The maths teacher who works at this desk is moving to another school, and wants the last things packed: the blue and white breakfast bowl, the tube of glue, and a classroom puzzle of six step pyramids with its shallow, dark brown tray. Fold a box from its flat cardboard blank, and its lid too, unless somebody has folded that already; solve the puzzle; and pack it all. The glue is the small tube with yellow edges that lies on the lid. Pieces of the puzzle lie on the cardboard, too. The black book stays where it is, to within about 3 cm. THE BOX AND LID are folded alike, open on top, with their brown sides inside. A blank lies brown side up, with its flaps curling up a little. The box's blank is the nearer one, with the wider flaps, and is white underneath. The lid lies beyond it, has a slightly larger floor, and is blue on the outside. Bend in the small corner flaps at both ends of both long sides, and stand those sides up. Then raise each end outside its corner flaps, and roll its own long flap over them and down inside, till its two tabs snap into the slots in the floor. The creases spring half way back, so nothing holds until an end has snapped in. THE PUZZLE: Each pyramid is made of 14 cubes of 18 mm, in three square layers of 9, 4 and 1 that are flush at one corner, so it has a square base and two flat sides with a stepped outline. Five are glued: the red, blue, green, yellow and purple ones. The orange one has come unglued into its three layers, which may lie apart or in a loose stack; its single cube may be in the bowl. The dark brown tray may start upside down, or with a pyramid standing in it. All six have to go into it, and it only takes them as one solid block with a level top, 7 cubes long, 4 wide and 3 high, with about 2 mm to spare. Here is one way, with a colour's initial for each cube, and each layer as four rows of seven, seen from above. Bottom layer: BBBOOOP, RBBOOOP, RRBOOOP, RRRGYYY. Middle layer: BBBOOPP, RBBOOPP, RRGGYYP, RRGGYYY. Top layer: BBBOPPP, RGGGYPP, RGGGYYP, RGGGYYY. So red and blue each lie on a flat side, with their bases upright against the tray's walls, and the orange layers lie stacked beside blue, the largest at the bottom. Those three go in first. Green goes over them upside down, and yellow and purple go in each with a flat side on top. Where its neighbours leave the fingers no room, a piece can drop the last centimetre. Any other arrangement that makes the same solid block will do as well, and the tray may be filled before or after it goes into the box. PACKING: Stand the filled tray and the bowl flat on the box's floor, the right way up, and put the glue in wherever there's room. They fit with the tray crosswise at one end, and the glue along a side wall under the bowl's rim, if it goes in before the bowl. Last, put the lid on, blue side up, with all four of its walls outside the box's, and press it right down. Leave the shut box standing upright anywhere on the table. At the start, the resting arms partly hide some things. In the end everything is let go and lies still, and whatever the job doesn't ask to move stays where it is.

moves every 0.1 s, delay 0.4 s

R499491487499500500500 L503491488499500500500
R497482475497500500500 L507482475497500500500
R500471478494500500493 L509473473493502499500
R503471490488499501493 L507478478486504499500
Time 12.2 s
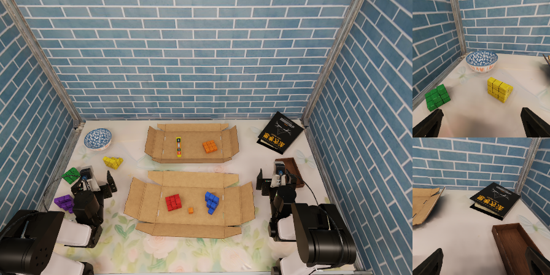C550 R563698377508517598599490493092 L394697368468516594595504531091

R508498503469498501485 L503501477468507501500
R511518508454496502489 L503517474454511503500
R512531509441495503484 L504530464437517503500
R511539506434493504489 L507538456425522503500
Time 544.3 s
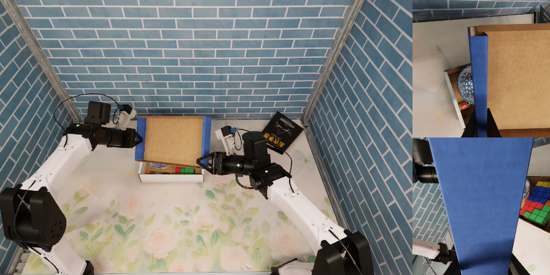C550 R493661361413535533548572550042 L437674392548572550587465466019

R500502500 L498505498
R500502500 L498505498
R500502500 L499505498
R501502500 L498505498
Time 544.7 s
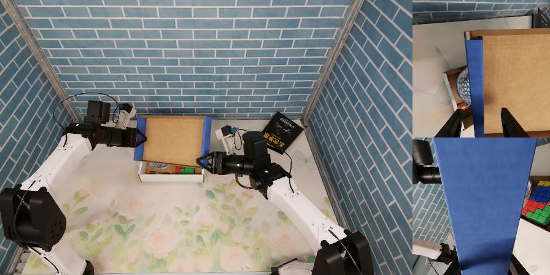C550 R493661360412535533547572550042 L438673392549571551587465466046

R501502500 L498505498
R501502500 L498505498
R500502500 L499505498
R500502500 L498505498
R500502500 L498505498
R501502500 L498505498
R501502500 L498505498
R500502500 L498505498
R500502499 L498505498
L498505498
R500502500 L498505498
R500502500 L498505498
R501502500 L498505498
L498505498
L498505498
L498504499
L499502499
hold
R500502499
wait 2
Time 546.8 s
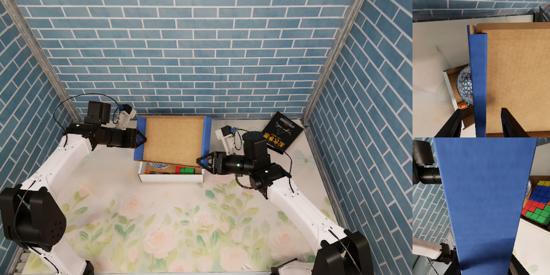C550 R493661360412535533548572550042 L437674392548572550587465467046

hold
hold
L492489490500501500500
L484477482
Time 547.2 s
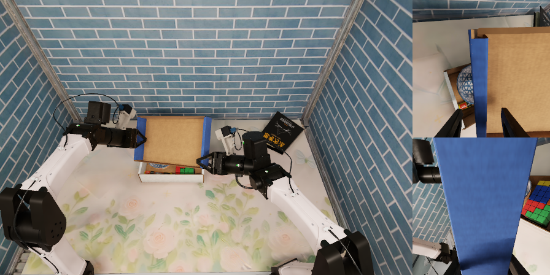C550 R493661360412535533548572550042 L437674392548572550588465467046

L478470478502505502500
L476465478505510503500
L476482490510525509500
L476503498512538514500
R504508513519497495490 L475520505514549519500
R508516525538493490490 L475533508515556522500
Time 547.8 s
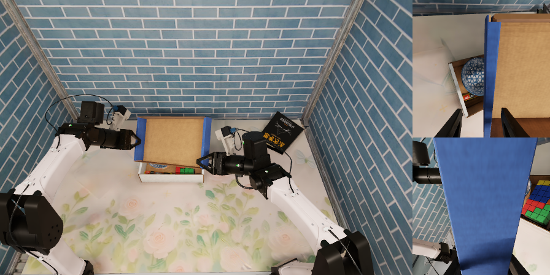C550 R493661360412535533548572550042 L431669387546574549588466468046

R510520533554489486490 L474534506516561524500
R510516537564487485490 L473530504518563526500
R507507536571484485490 L473527503519564525500
R505501536574482486490 L472528501518564525500
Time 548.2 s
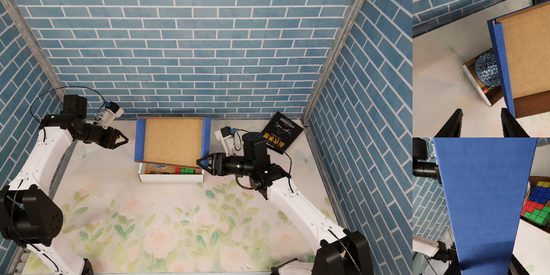C550 R494665362413535534549564559042 L420672390549577540575486436046

R505497537577482485490 L478523473505533521500
R505494536578482485490 L485517445493501516500
R506492534579482485490 L490506424485476513500
R505491534579482485490 L489487431488463514500
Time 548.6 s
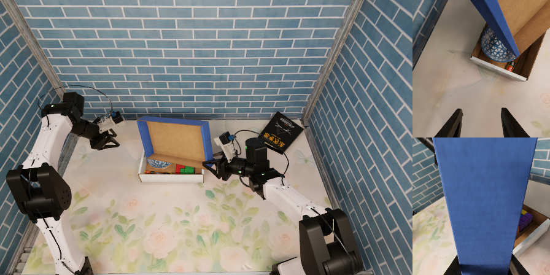C550 R498676374413528540546516587042 L411681396546584528528516405046

R506491534579482484490 L488485435487456514500
R506492533579483484490 L487497430482452513500
R504500529577483484490 L485504427479449512500
R502509528574484484490 L484504425478447513500
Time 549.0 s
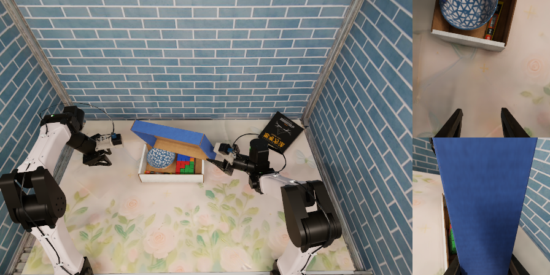C550 R501683386409514539528452583042 L407687374531593518532508405046

R489516520556488487490 L484501425478447513500
R477519514539492492490 L484500423478447513500
R480510506522495496490 L488500443483461510500
R485503502512497498490 L493500464488476506500
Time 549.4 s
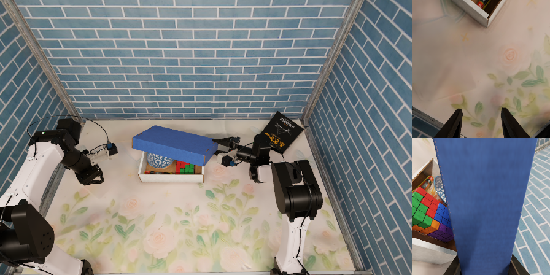C550 R503686398404502529508405531042 L404686353512599512570501429046

R496501499504499499490 L497497488495488503500
R503503499499500500490 L498496499499493500500
R504503499 L499496500500496500500
R502503498497499500490 L500496500
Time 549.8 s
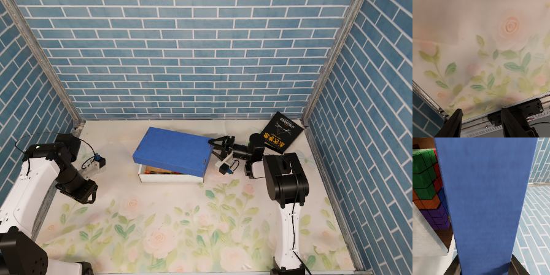C550 R498692400403500523500400501042 L400686336500600500593500463046

R501503499497499500490 L501496500
R501502500 L500496500
R501502501497500500490 L500496500
R501502501497501500490 L500496500
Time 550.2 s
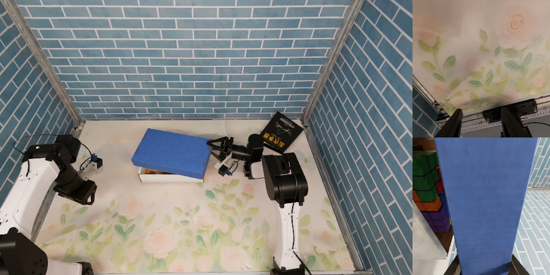C550 R498692399402500522500400499042 L400686336499600499594501467046

R501502501496501500490 L500496500
R501502501496501500490 L500496500
R501502501496501500490 L500496500
R501502502496501500490 L501496500
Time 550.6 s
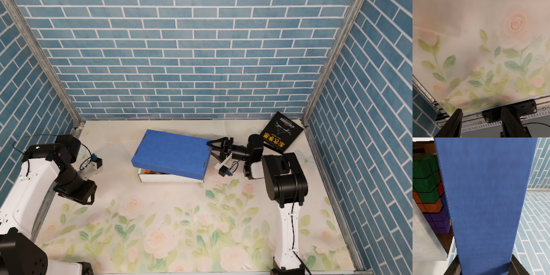C550 R498692399402500521500400499042 L400686336499600499595501468046

R501502501496501500490 L501496500
R501502501496501500490 L500496500
R501502502496501500490 L500497500
R501502502496501501490 L500497499
R501502501496501501490 L501498499
R501502502496501501490 L500498499
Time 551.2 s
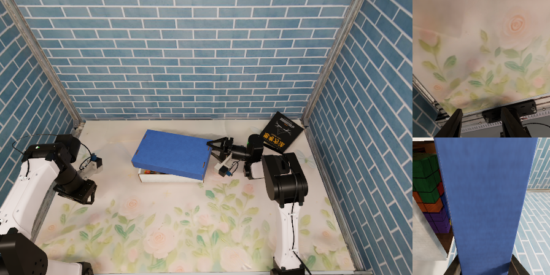C550 R498692399402500521499400498042 L400685336499600500595501468046

R501502502495501500490 L500498499
R501503502495501500490 L500498499
R501503502495501500490 L501498499
R501502502495501500490 L501498499
R501502502495501501490 L500498499
R501502502495501501490 L500498499
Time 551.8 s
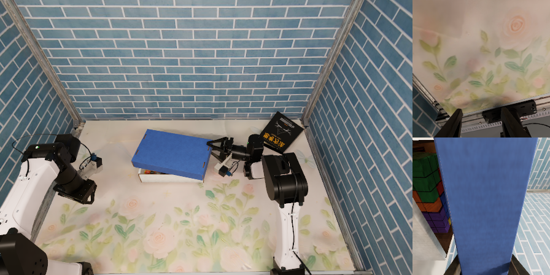C550 R498692399402500521500400498042 L400685336499600500595501468046

R501502502496501501490 L500498498
R501502502495501501490 L501498498
R501502502495501500490 L501499498
R501502502495501500490 L500499498
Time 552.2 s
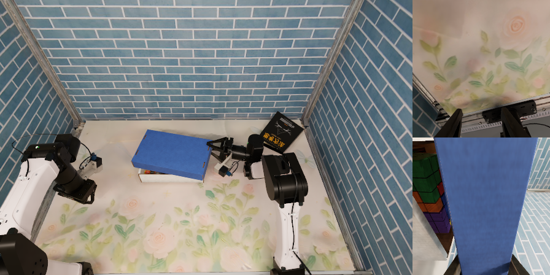C550 R498692399402500521499400498042 L400685337499600500595501468046

R501502502495501500490 L500499498
R501502502496501501490 L500499498
R501502502496501501490 L501499498
R501501502496501501490 L500499498
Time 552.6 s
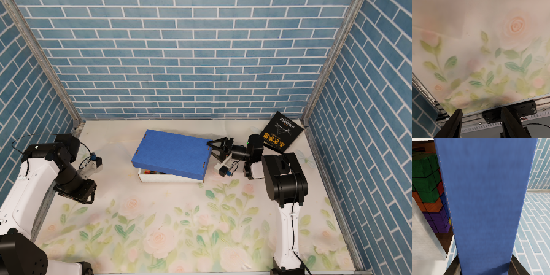C550 R498692399402500521499400498042 L400685337499600501595501468046

R501502502495501501490 L500499498
R501502502495501500490 L500499498
R501502502495501500490 L501499498
R502505503495501501490 L501499498
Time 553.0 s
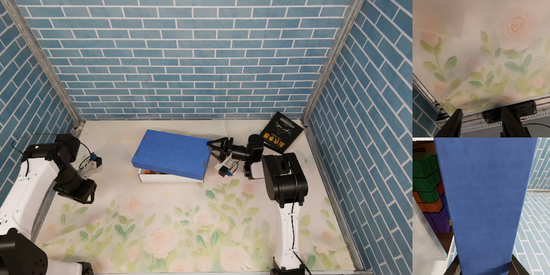C550 R498692399402500521500400498042 L400685337499600500595501468046

R502507505496501502490
R503508505496501502490
R503511507495501502490
R503509508495501503490
R503507508496501503490
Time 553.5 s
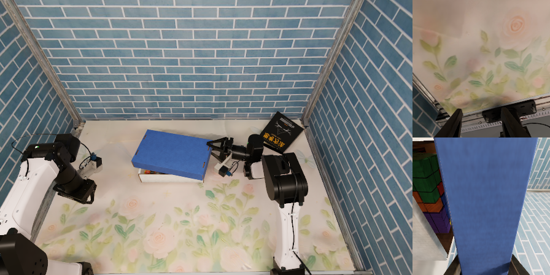C550 R498692399402500521500400497042 L400685336499600500595501468046

R503506508497501503490
R503506508497501503490
R502505508497501502490
R502506507496501502490
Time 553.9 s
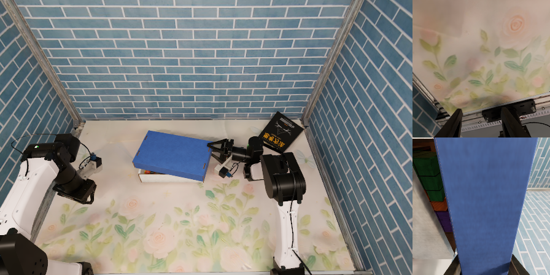C550 R498696400402499522501400499042 L400684336499600500595501468046

R501507506496501502490
R501507506496501502490
R502509506496501501490
R501509505496501501490
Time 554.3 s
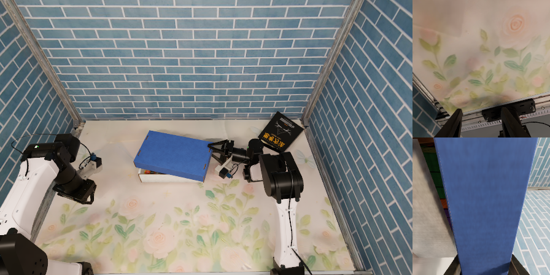C550 R499698401402498522502400498042 L400685336499600499595501468046

R501508505497501501490
R501509505497501501490
R501510506497501501490
R501509506497501501490
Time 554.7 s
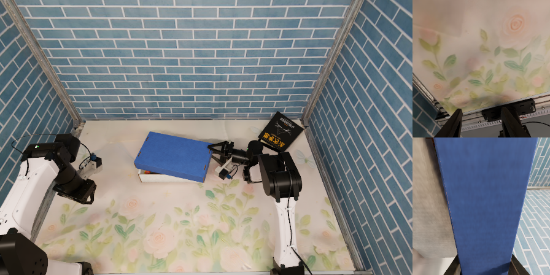C550 R499700401402497522502400499042 L400685336499600499595501468046

R501508506496501501490
R502508505495501501490
R502508505495502501490
R502508505495502500490
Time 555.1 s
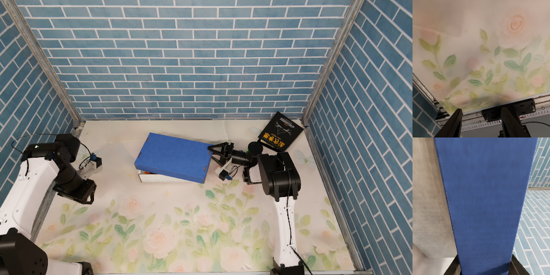C550 R499701401402497521503400498042 L400685336499600499595501468046

R502508505495502500490
R502508505495501500490
R501508504495501500490
R501508504495501500490
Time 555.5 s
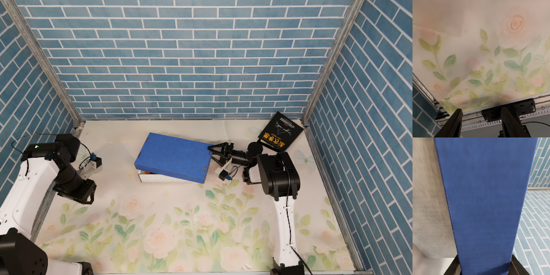C550 R499701401402496521503400498042 L400685336499600499595501468046

R502508505495502500490
R502508505495502500490
R502508505495502500490
R502508505495501500490
R501508504495501500490
R501507504495501500490
R502507504496501500490
R502507504496501500490
R501507504496501500490
R501507504496501500490
R502507504496501500490
R502507504496501500490
R501507504496501500490
R502507504496501500490
R502507504496501500490
R501507504496501500490
R501507504496501500490
R502507504496501500540 L511499526508517497500
R502507504496501500540 L521499552516534494500
R501502505497501501535 L529500571522548492500
R499497505497501501511 L532500577525555491500
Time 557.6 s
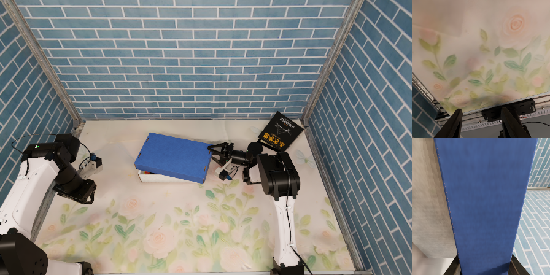C550 R499702401402497521503400498042 L400685336499600499595501468046

R499495505497501501506 L532500577527557491500
R499494504496501501500 L533498577528559491500
R516496497496501500500 L534497576529560491500
R532498490497500500500 L535496576530561490500
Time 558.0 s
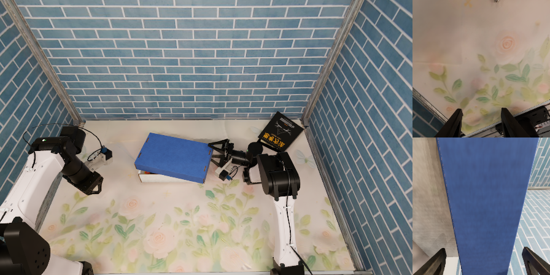C550 R499702401402497522503400498090 L406685352508599512579502438046

R544495486497500500500 L536497571528561490500
R547485485 L537497565526561489500
R537472486499498501500 L535506553524551491500
R529464486497498501500 L531514540520542492500
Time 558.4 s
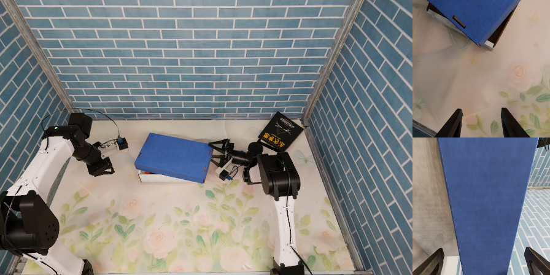C550 R502704400403498523503400501090 L414687375527593525537514408046

R517464486491504498494 L524529514511527494500
R507469485484511496494 L519538503505516495500
R493477480471520492486 L515540496502509497500
R485488479461528488490 L511538496502505497500
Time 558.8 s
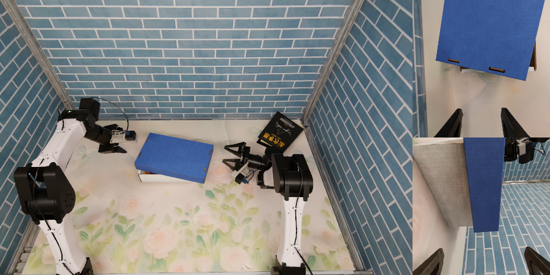C550 R518701398403498525503400502090 L422689395547585526491534406046

R479498480452533486485 L508524501503503498500
R482505483448537485490 L506512503503503498500
R489512484446541485485 L506504504503503498500
R494515483445543485490 L506503501502503498500
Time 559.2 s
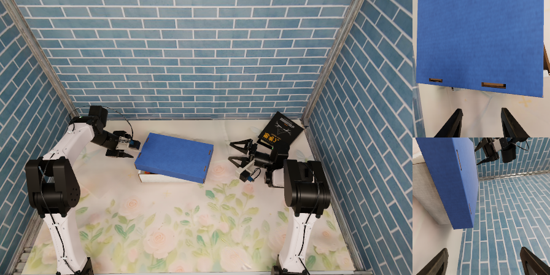C550 R518688391408508538499402518076 L425701395551583522482536408046

R497516481444544484485 L506504499501503498500
R499518477444545483490 L506504498500503498500
R504526477451540484489 L506504498500503498500
R508535478459534486494 L506504497500503498500
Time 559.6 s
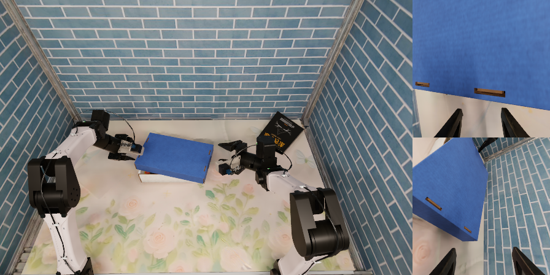C550 R507683385425540553496418557058 L425703396551583524481538409046

R513555482470525489500 L506504497500502498500
R512561486480517492500 L506505497500502498500
R508553491490511496500 L506505497499502498500
R502544496495507499500 L506505496499503498500
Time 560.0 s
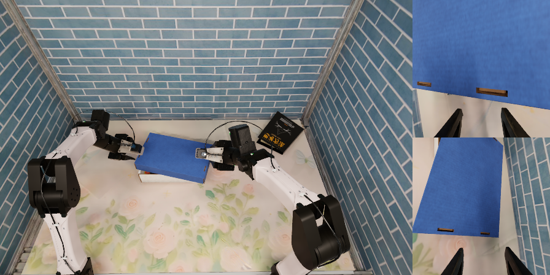C550 R502684381450571550509447585043 L425703397551582525481539410046

R498523502500505501500 L506505496499503498500
R495507505502503502500 L506505496499503498500
R497494507503503503500 L503501497500502498500
R499490507502503503500 L501497498
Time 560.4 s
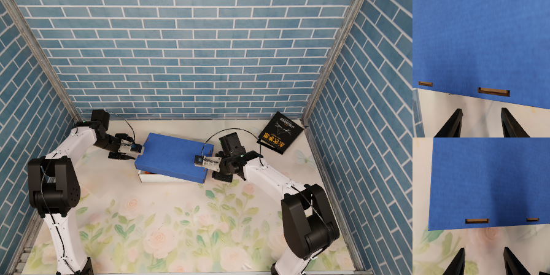C550 R506703376463583541516462591043 L425703397551582525481539410046

R499491505501503502500 L501497498
R499492504501502502500 L501497498
R498492503 L503499498
R498492504501502502500 L503500497
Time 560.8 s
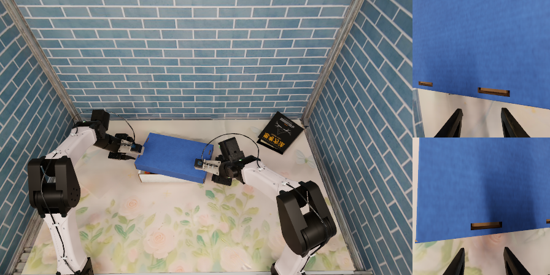C550 R506705378463582543517461590043 L425703397551582525481539410046

R498492503 L503500498
R498492503 L503500498
R498492503501502502500 L503500498
R498492504 L503500498
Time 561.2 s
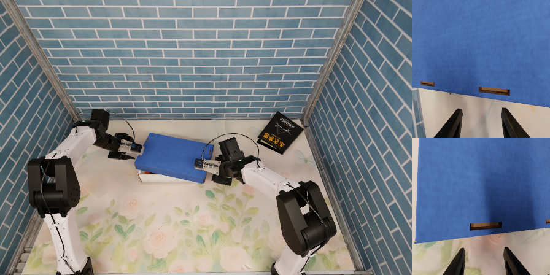C550 R506705378463582543517461590043 L425702397551582525481539410046

R498492504501502502500 L503500498
R498492504 L503500498
R499492503 L502500499
R499493503
R499494502
R499494502
R499494502 L500502499
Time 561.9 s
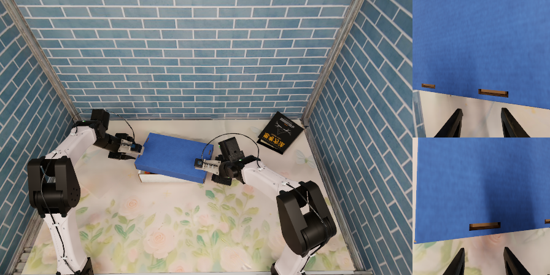C550 R506704378463582543518461590043 L426702397552582524480540410046

R499494502 L500502499
R499494502
R499494502
R499495502
R499496500 L499502500
R500498499 L499502500
L499502500
hold
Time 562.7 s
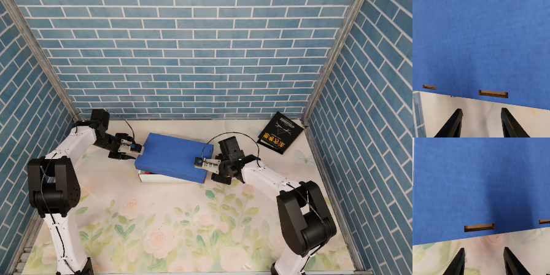C550 R505703379462582544519461590043 L426702397553581524480540411046

hold
hold
R493499503 L506499498
R487499506502501500500 L512498497
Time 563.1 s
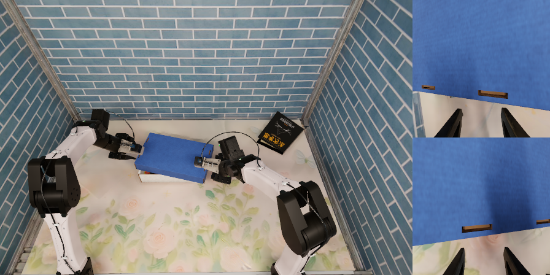C550 R505703379462582544519461590043 L426702397553581524480540410046

R482498507502501501500 L518496495
R480502505501499501500 L521493494500501498500
R480503503501498503500 L522492490498502497500
R480501502501496505500 L520489489498502496500
R476496503502495507500 L522489485496503494500
R471493503503493509500 L527488482495504492500
R472493503503493508500 L527488482495504492500
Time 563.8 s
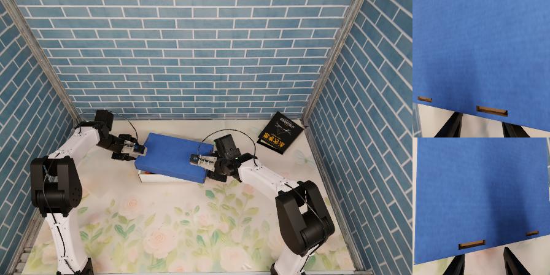C550 R501701380461580546520459589043 L430703396554581522479539410046

R472493504503493508500 L526488482495504493500
R475494503503494508500 L525488486497504493500
R478495502503494507500 L523488489499504493500
R478495501503494507500 L523488489499504493500
R478495501503494507500 L523488489498504493500
R478495501503494507500 L523488489498504493500
R478495502503494507500 L523488489498504493500
R478495502503494507500 L523488489498504493500
R478495502503494507500 L523488489498504493500
R478495502503494507500 L523488489498504493500
R478495502503495507500 L523488489499504493500
R480481503502493507500 L524474489498503494500
R481467505501492508500 L525460489497502495500
R484464517495486511500 L525452490492497500500
R487469527490481514500 L525452489486491504500
R489485531483475517500 L527459485479487507500
R487499525478471518500 L528472479473484509500
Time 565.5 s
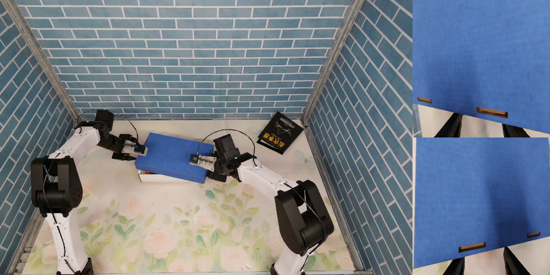C550 R501699380461580545520460589043 L429701396553582523479539410046

R481504505482474516500 L525491474474488506500
R477501486488480513500 L521502470478493503500
R472496472492485511500 L517508470483498499500
R471490478496488510500 L517504480490500497500
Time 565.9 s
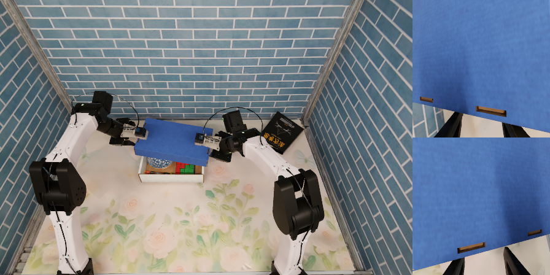C550 R504690397450580533514470594043 L431682402544586526488535407046

R472489484498490509500 L519501487495502496500
R473489486499491509500 L520500490496502495500
R474488488500491509500 L520499491497502495500
R474488489500491509500 L521498492498502495500
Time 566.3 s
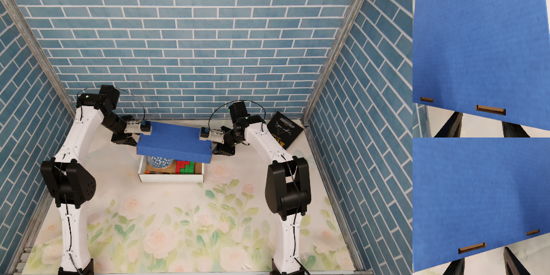C550 R504693397444580520507480598043 L431683397538591517494520402046

R474488489500492509500 L521498492498502495500
R474488489500492509500 L521497492498502495500
R474487490501492510500 L521494493499502495500
R474487490501492510500 L521494493499502495500
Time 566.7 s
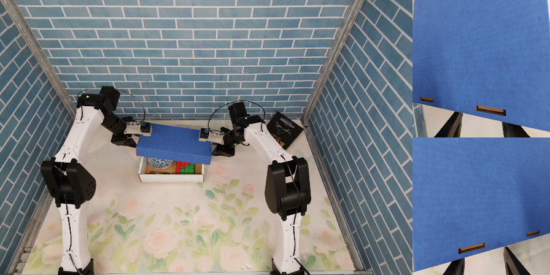C550 R504693396444581519506481598043 L431683397538591516494519402046

R474487490501492510500 L521494493499502495500
R475499489501491508500 L521503491499502494500
R476511488501491506500 L520512489499501493500
R473515486502491506500 L517514488500501492500
R469513487503491506500 L514505492504502491500
R465501494504493507500 L511491496507503491500
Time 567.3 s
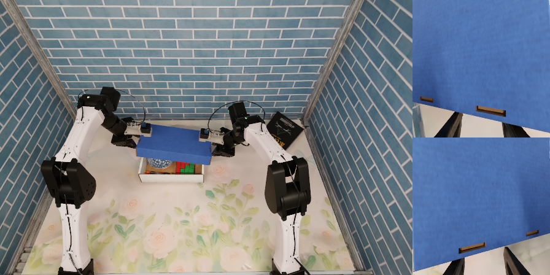C550 R504693396445581519506481598043 L431685396537592514494518402046

R462491498505494507500 L508483498508504491500
R465490496503494504500 L510485498507504488500
R469491494501494500500 L513492496507503486500
R471492494500493496500 L515501493506502482500
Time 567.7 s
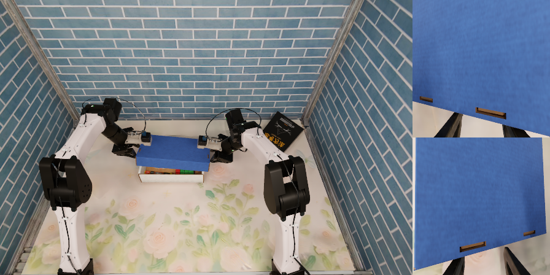C550 R501700393445582516503482598043 L428696393537593510497512401046

R473498492499492493500 L517505492507501479500
R479504487499493495500 L523496490507502481500
R485508480499494497500 L528486489508503484500
R489510477500494500500 L531476490509504488500
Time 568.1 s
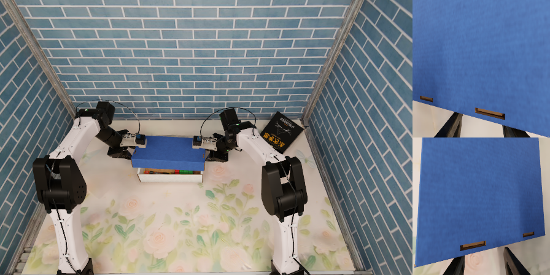C550 R497697393447583518500479598043 L424700392540591512499513401046

R490507475501495502500 L532475487509504490500
R488503478507494504500 L531480488512504491500
R486501482512494505500 L529488490515503491500
R484503485515494505500 L528492492517503492500
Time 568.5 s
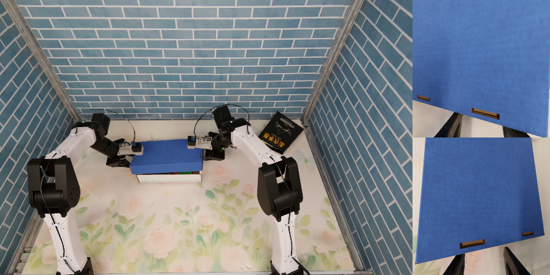C550 R496699391453586517497479598043 L423706388547587514502515401046

R484503489517494505500 L528492496519504492500
R483504494515494504500 L527493499518504492500
R483504497513494504500 L527494501515504492500
R484510499508494504500 L527499502510504492500
